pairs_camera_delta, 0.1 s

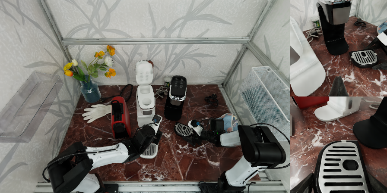R 259 222 903, -74 1 67, 50 -66 56, 84. L 71 164 795, 52 -33 79, 83 43 -36, 0. Camera 861, -1 -65 -76

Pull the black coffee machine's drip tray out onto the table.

R: position x=+12 y=+4 z=-33 rotation rx=+5.1 ry=-3.8 rz=-0.6 grip=-7 | L: position x=+0 y=+0 z=+0 rotation rx=+0.1 ry=+0.0 rz=-0.1
